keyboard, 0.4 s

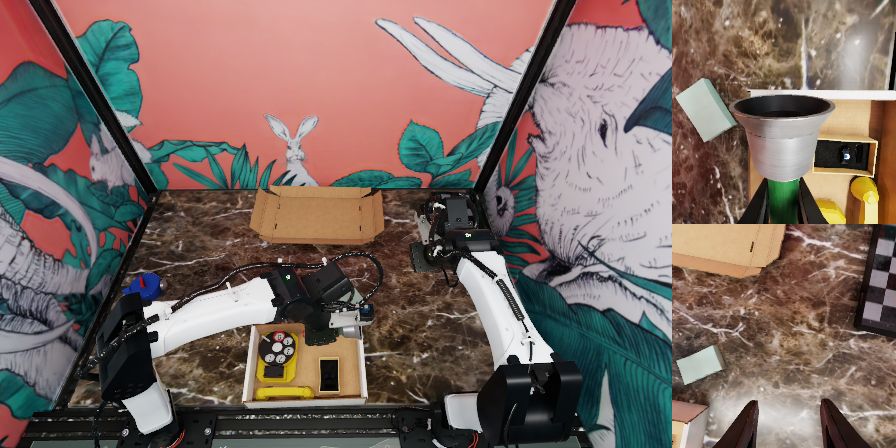R 209 677 458, -9 87 49, 98 0 18, 42. L -3 749 308, 33 94 10, 5 9 -99, 21. Camera 870, 0 77 64, 100 0 0

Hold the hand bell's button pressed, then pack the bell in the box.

R> r1 L> f1 x21
